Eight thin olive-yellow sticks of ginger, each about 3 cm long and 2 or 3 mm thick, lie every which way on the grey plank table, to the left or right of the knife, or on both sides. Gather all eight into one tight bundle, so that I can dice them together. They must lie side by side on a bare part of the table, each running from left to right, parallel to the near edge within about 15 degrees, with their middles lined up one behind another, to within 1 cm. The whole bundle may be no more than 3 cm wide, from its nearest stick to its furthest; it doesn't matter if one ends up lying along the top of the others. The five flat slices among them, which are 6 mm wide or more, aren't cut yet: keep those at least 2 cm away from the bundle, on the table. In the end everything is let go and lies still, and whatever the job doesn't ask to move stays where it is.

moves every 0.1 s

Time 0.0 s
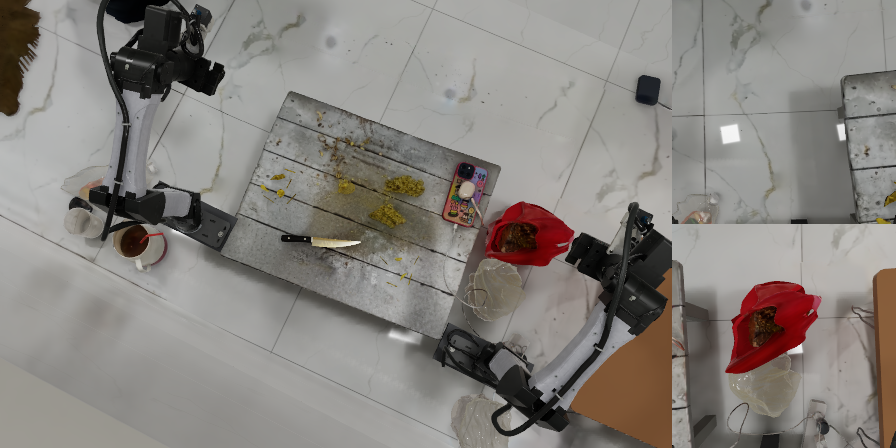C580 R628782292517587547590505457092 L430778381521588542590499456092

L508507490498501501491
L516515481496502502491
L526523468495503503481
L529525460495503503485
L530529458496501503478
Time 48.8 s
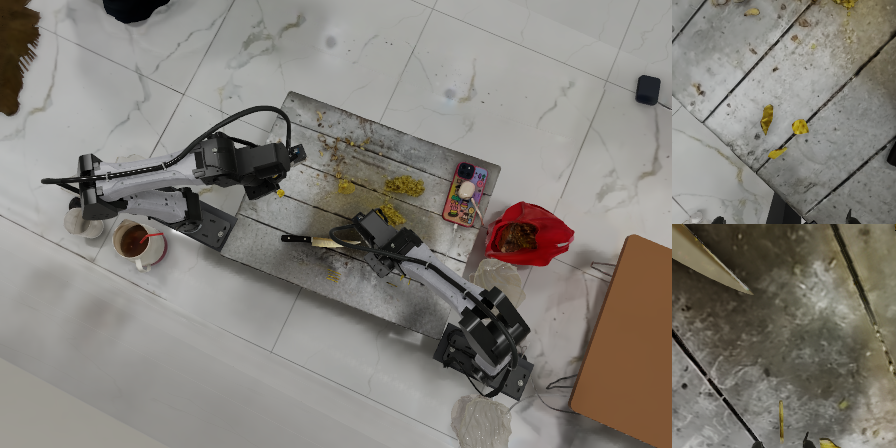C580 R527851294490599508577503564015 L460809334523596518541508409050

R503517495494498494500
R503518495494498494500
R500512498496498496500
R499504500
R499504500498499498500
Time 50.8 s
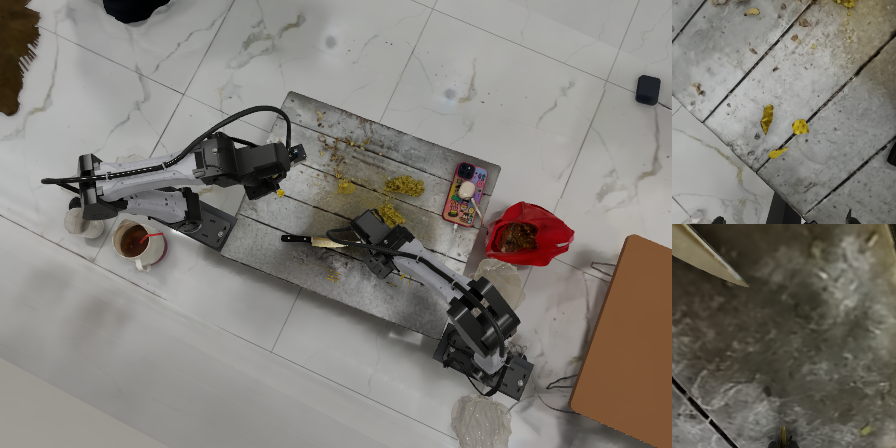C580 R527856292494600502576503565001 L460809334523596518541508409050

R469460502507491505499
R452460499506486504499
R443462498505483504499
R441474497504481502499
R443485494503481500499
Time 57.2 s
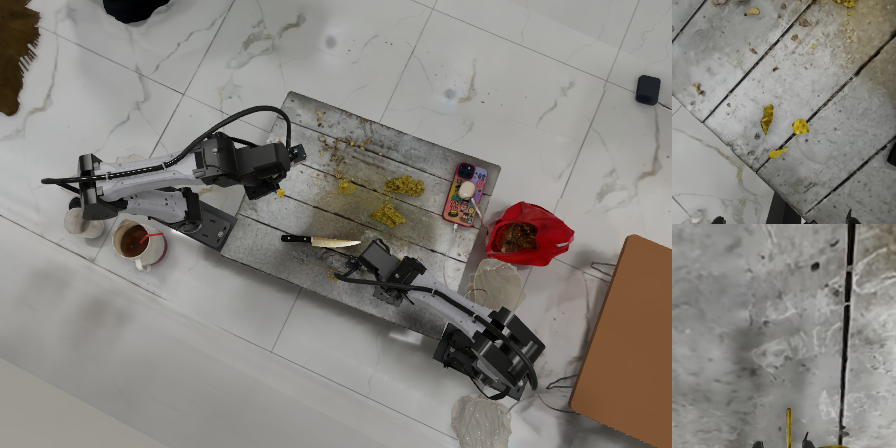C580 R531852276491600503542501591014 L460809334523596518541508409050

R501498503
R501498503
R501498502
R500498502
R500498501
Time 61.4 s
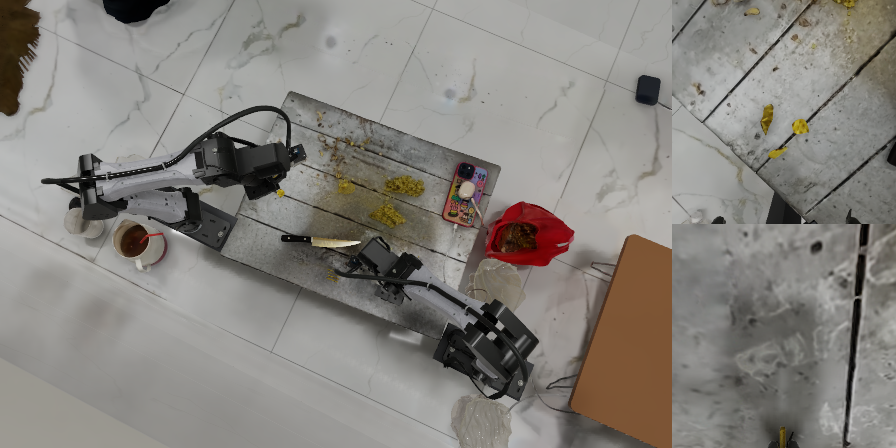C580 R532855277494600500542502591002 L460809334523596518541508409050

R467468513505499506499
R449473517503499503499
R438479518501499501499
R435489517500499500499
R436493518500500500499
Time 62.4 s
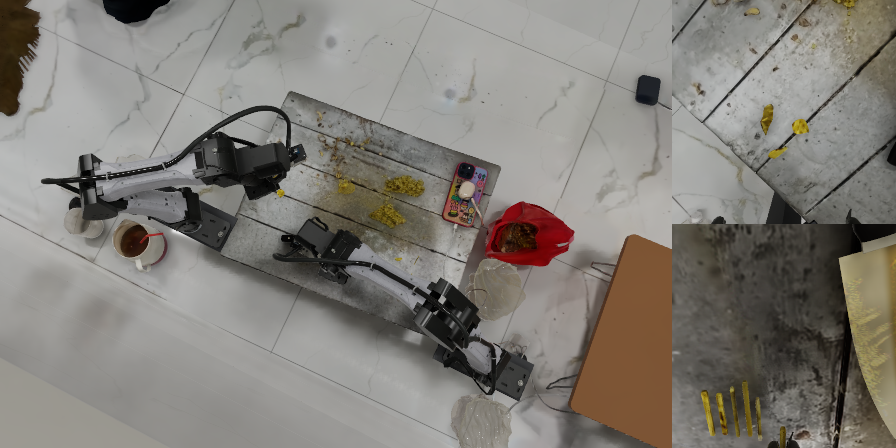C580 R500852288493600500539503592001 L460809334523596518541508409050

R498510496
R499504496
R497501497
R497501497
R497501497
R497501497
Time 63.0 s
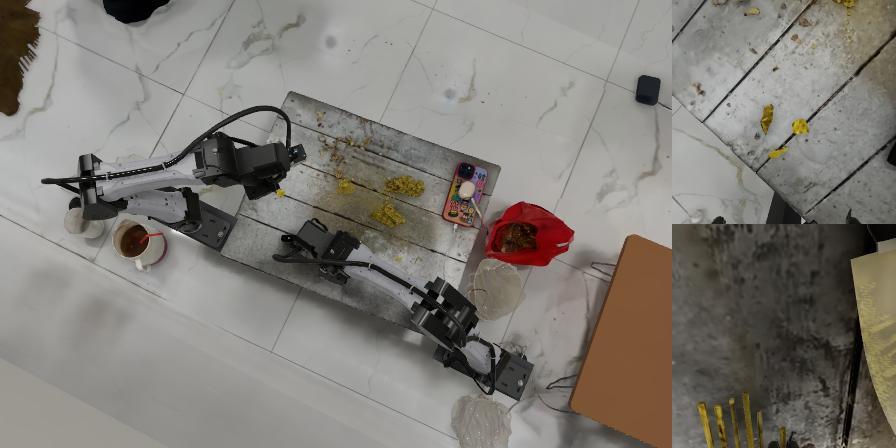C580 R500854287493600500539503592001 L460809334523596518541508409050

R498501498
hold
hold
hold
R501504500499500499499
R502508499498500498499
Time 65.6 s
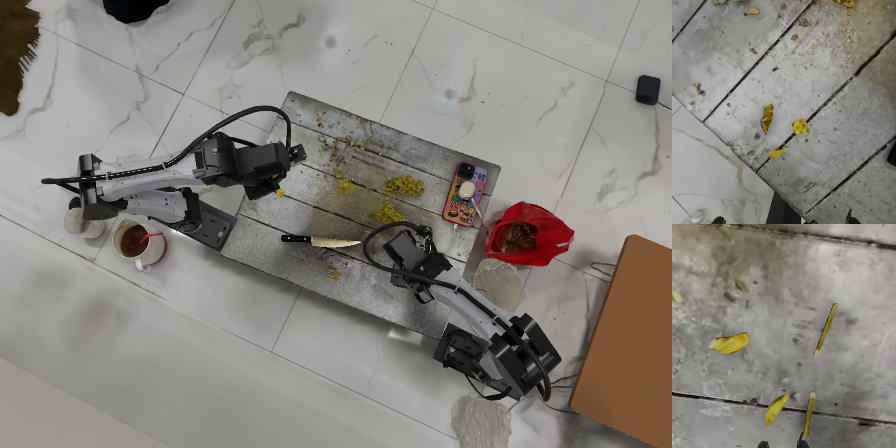C580 R542851285493599511596510473010 L460809334523596518541508409050

R505503498499509500500
R504502499499505500500
R504502499
R504502499
R503501499
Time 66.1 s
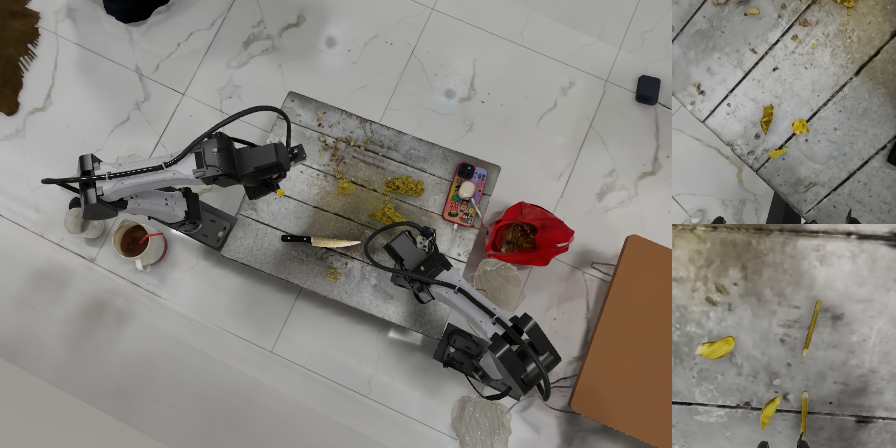C580 R543851285494599510594509468010 L460809334523596518541508409050

R502500499
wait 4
R502504500499500499500
R504510500497501498500
R505514499495501497500
R505516497494500496500
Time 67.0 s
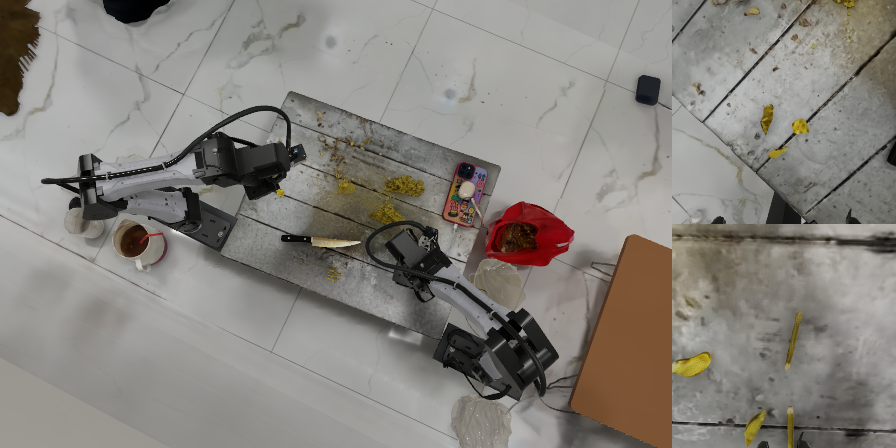C580 R545854285497600508594506466010 L460809334523596518541508409050

R503513496495499496500
R502511496496499497500
R501507498498499498500
R500504499
R500503499
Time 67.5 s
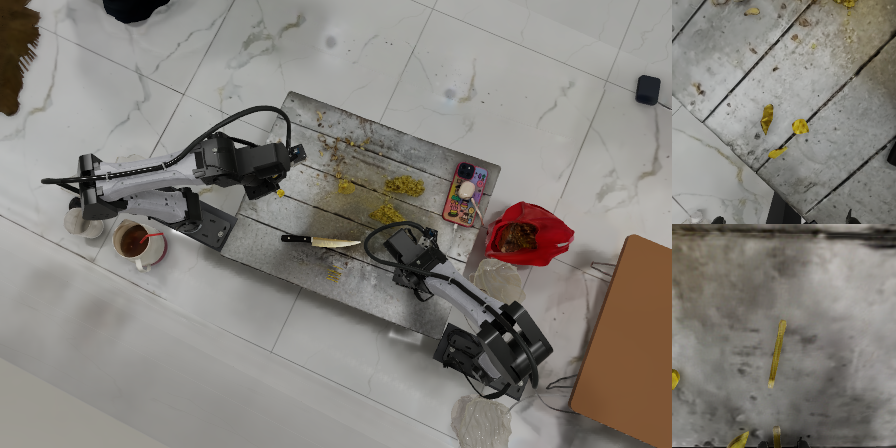C580 R546857284499600504594502465010 L460809334523596518541508409050

R500503499
R500503499
R500503499
R500503499
R500503499
R500502499
R500502499
R500502499499499500490
R500502499499499500490
R497488502504499503500
R494474507509499507500
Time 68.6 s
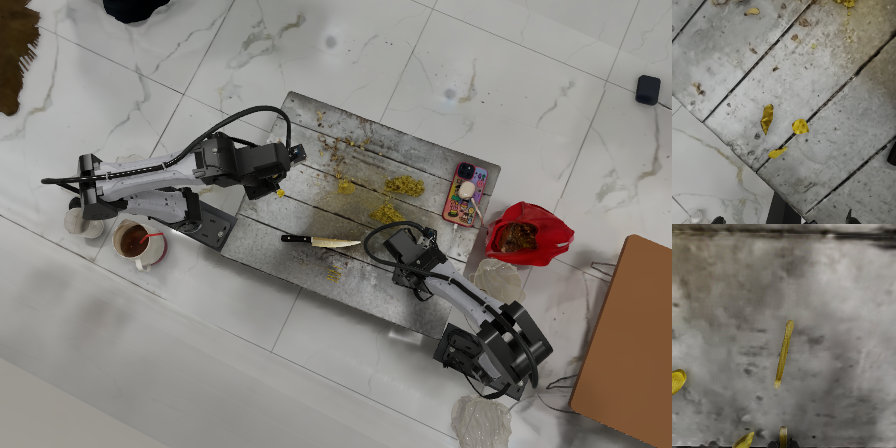C580 R545857284498600505594504465002 L460809334523596518541508409050

R476469510508486506500
R458466512507472504499
R434470515505453500499
R421475516504441498499
R415485517504434498499
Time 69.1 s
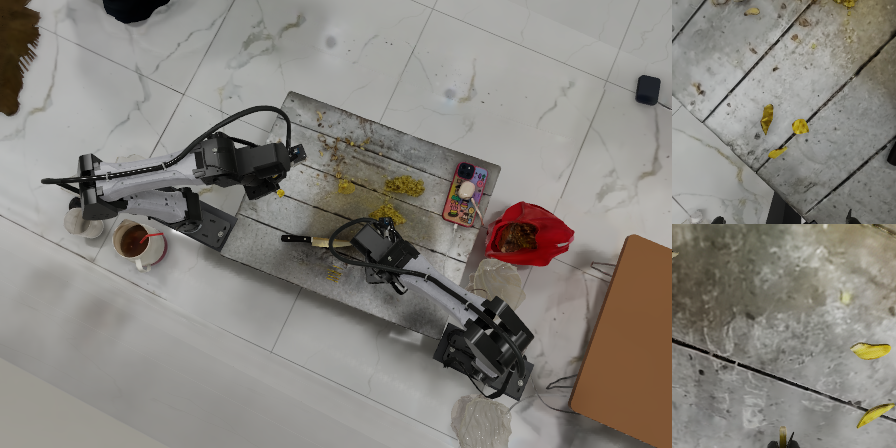C580 R523848288493600506599506511002 L460809334523596518541508409050

R415490518504431498499
R431495514503429498499
R446496511503427499499
R470506507503438500499
R483516506503448501499
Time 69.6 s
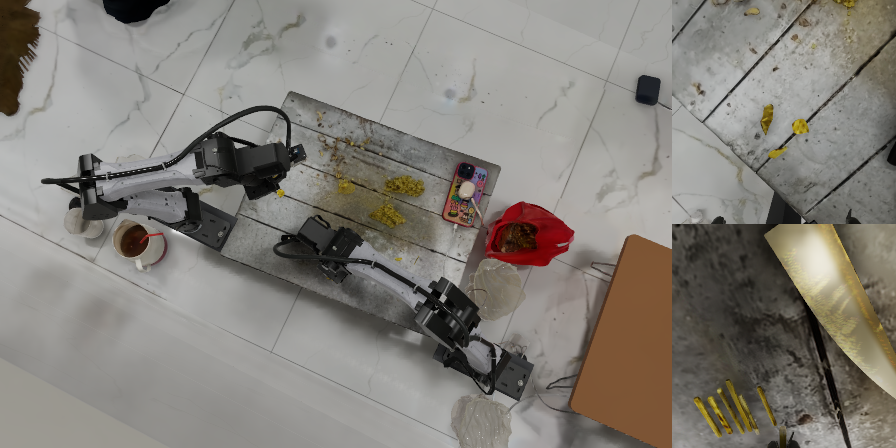C580 R500851289494600500559504581002 L460809334523596518541508409050

R493513502502466500499
R497506500501480500499
R499500498501490500499
R498498499501494500499
R499497499501497500499
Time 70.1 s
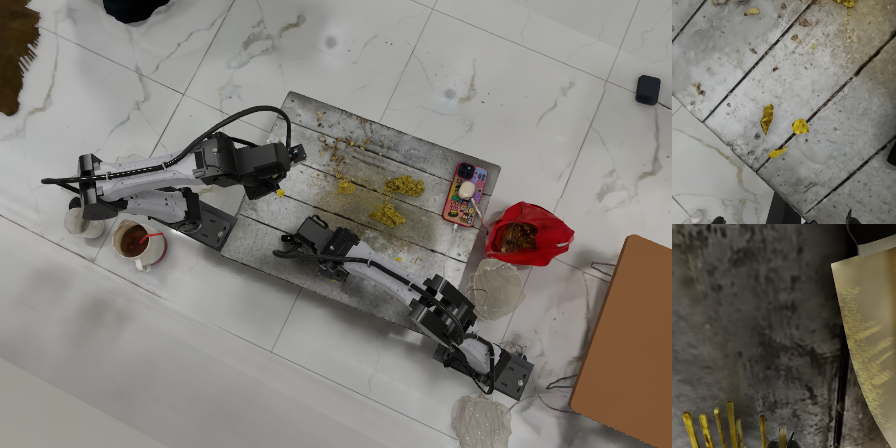C580 R500855289494600499540503591002 L460809334523596518541508409050

R498497499
R498497499
R498497499
R499497500
R499497501
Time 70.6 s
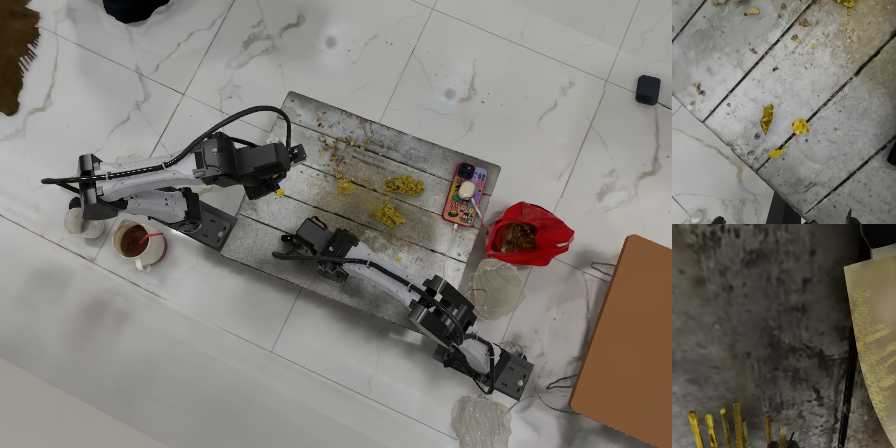C580 R500855288494600499539503592002 L460809334523596518541508409050

R500497501
R499497501
R499497501
R499497501
R499497501
R499497501
R499497501
R499498501
R499498501
R499498501
R499498501
R499498501
R499498501
R499498501
R499498501
R500502500500500499499
R501505500499500499499
R500506500
R501506499
R501506499499500499514
R501506499499500498508
R499492501501500502500
R495478503503500505500
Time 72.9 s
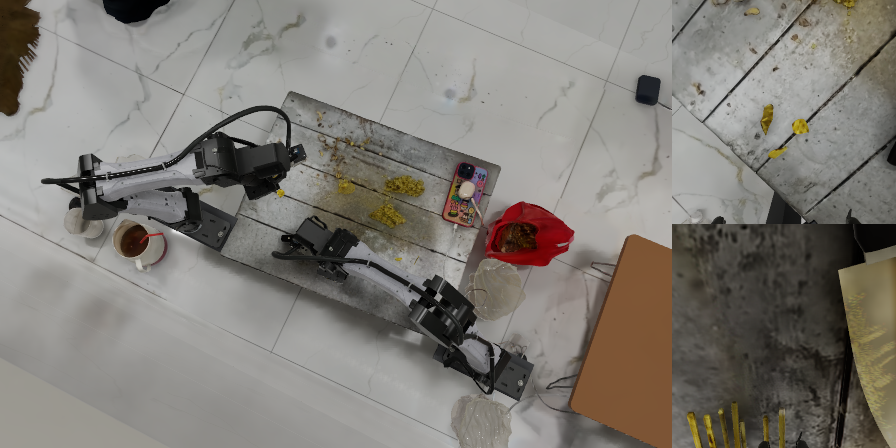C580 R500854289494600500539503592009 L460809334523596518541508409050

R512474503503512505500
R527471504502525505500
R551474503500542504500
R566482507498555503500
R573491506496563502505
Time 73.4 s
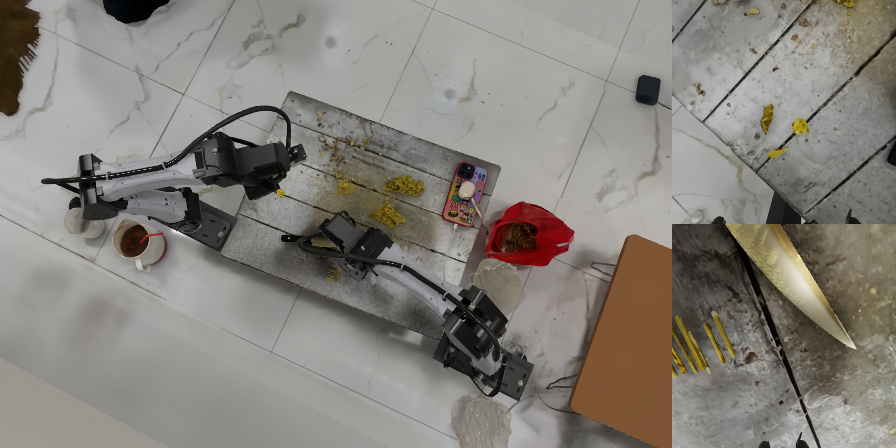C580 R514843291490599505571504570010 L460809334523596518541508409050

R572496505496566502505
R571503503496567503500
R572508502496567503500
R559510500496567503500
R545510499496566504500
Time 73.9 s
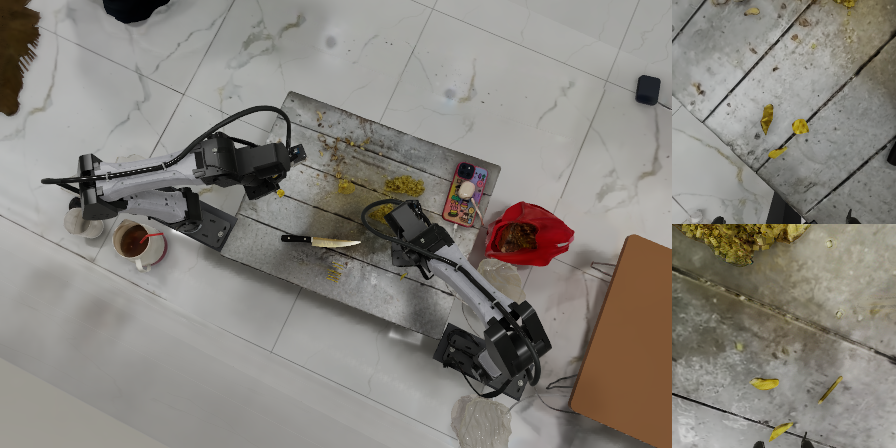C580 R542843297493599511600508494013 L460809334523596518541508409050

R524522497496556503500
R513533496496546503500
R507528493496530501500
R508521491495519499500
R508515492495511499500
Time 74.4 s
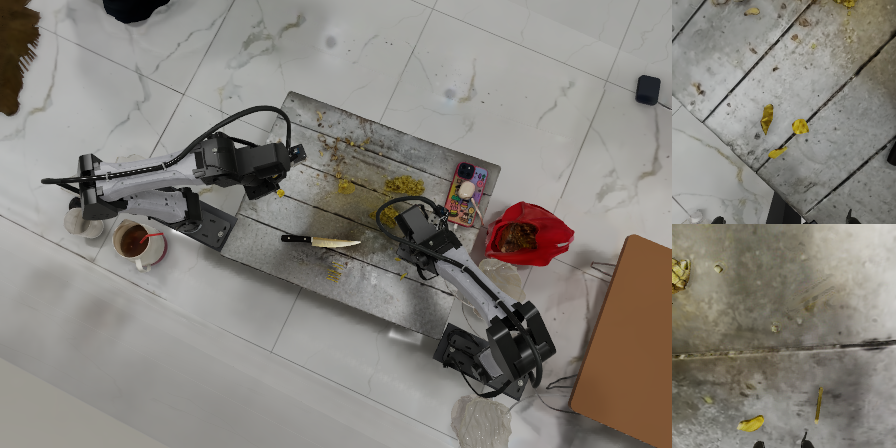C580 R546848299494599514587513453013 L460809334523596518541508409050

R507514493495506498500
R507514493495504498500
R507513493496503498500
R506511494496502499500
R503506496
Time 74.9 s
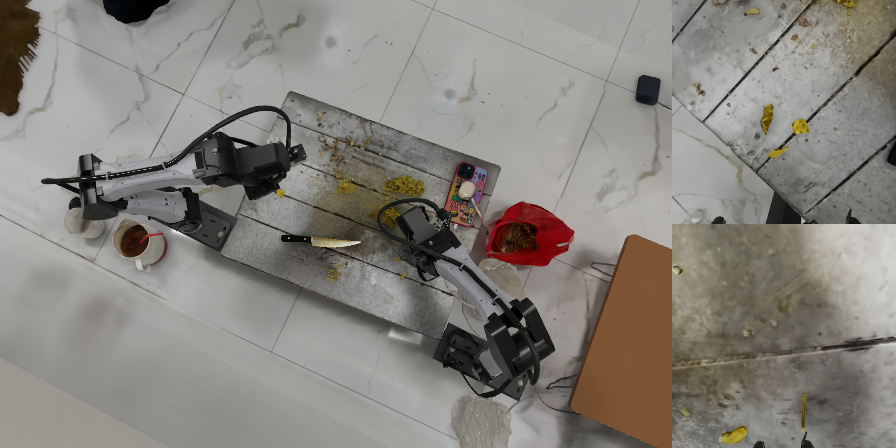C580 R548851298496599511585509449013 L460809334523596518541508409050

R501503499
hold
hold
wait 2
R501506499498500498500
R502511498497499497500
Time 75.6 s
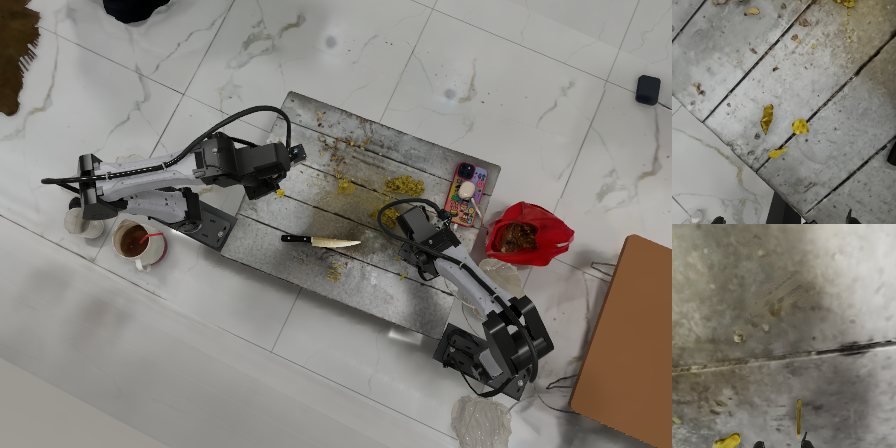C580 R549852297497600509585508448013 L460809334523596518541508409050

R503513498496499497500
R502511498496499497500
R502509498497499498500
R502508498498499498500
R501504500
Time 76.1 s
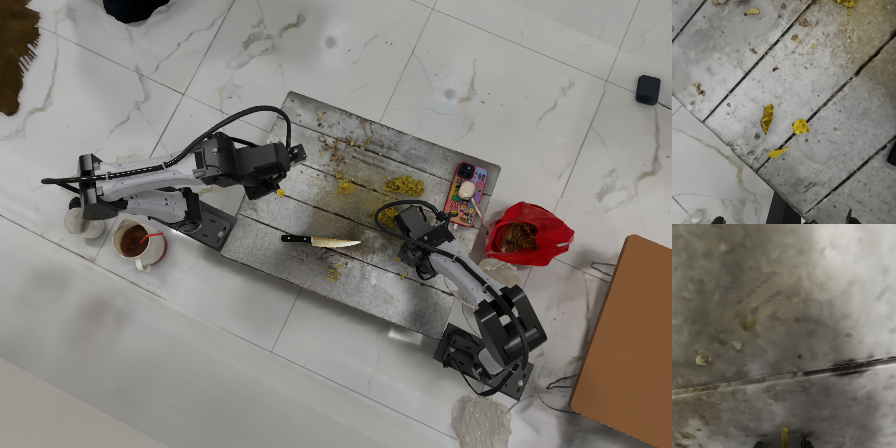C580 R550857296500600504585502448013 L460809334523596518541508409050

R501503500
R500503500
R500503500
R500503500
R500503500
R500503500
R500503500
R500502500499499499493
R500502500499499499493
R501502499499499499491
hold
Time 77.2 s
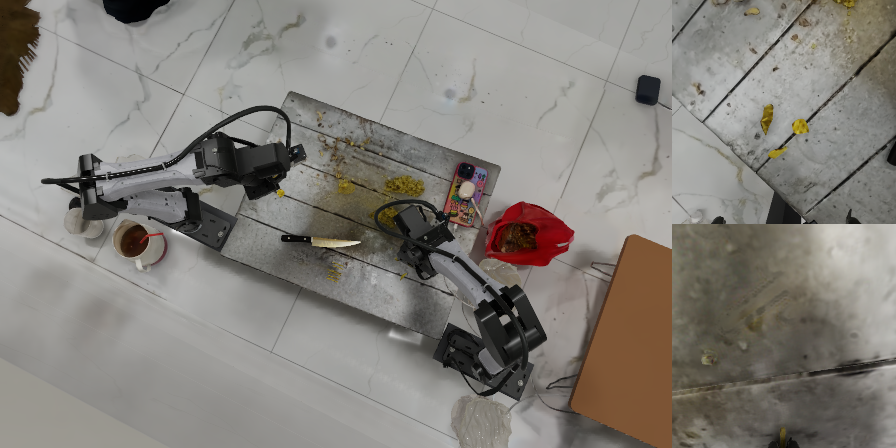C580 R549857296499600504585503448002 L460809334523596518541508409050

R499487504504500502500
R496473508509500505500
R481469507509487504500
R466466505508475503499
R446468504507458501499
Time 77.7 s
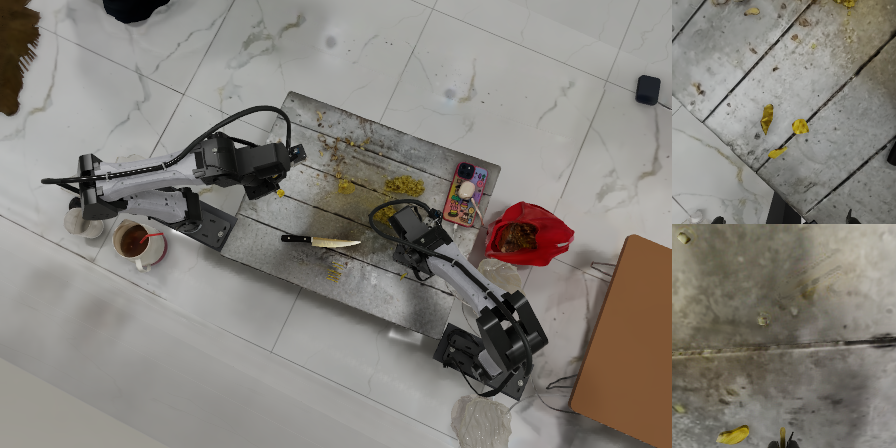C580 R543851296496600507592507461001 L460809334523596518541508409050

R434470504506446500499
R431479502504440498499
R431484501504437498499
R431490501504436499499
R431493500504435499499
